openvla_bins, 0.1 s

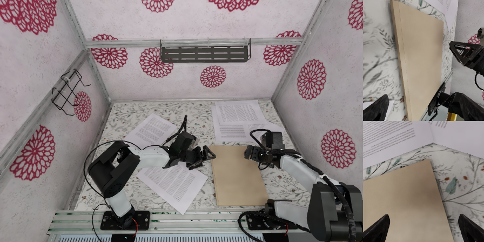R 366 177 871, -6 19 98, 94 34 0, 94. L 121 186 824, 83 27 49, 55 -54 -64, 94. Camera 832, -2 -66 -75

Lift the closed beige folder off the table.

128 129 128 127 128 129 255 131 130 128 125 133 129 255
